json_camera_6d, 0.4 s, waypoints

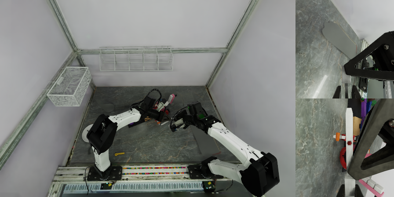R 177 130 789, -53 9 84, -37 -92 -14, 12. L 137 134 788, 89 33 31, 32 2 -95, 15. Camera 871, 1 -64 -77
{"right": {"position": [0.177, 0.130, 0.789], "rotation": [-0.759, 0.390, -0.521, -0.373, -0.917, -0.143], "gripper": 0.012}, "left": {"position": [0.137, 0.134, 0.788], "rotation": [0.318, -0.944, 0.089, 0.321, 0.019, -0.947], "gripper": 0.015}}

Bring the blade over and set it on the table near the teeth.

{"right": {"position": [0.177, 0.130, 0.789], "rotation": [-0.765, 0.390, -0.512, -0.367, -0.918, -0.151], "gripper": 0.001}, "left": {"position": [0.116, 0.131, 0.780], "rotation": [0.322, -0.942, 0.093, 0.318, 0.015, -0.948], "gripper": 0.015}}
